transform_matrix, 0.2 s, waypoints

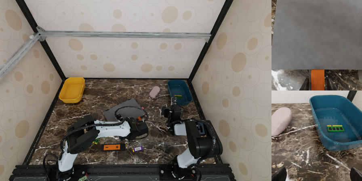R 385 -328 83, 87 -20 -44, -18 -98 9, 93. L 240 14 35, 51 30 -81, 52 -85 1, 26. Camera -129 -50 875, 65 -2 -76, -1 -100 2
right matrix: 0.448 -0.183 0.875 0.385 -0.001 -0.979 -0.204 -0.328 0.894 0.090 -0.439 0.083; gripper: 0.093
left matrix: 0.685 0.524 0.506 0.240 0.431 -0.851 0.299 0.014 0.587 0.013 -0.809 0.035; gripper: 0.026

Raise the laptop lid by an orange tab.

right matrix: 0.447 -0.184 0.875 0.385 -0.001 -0.979 -0.205 -0.328 0.894 0.090 -0.438 0.083
left matrix: 0.688 0.525 0.501 0.243 0.426 -0.851 0.306 0.016 0.588 0.003 -0.809 0.029; gripper: 0.021
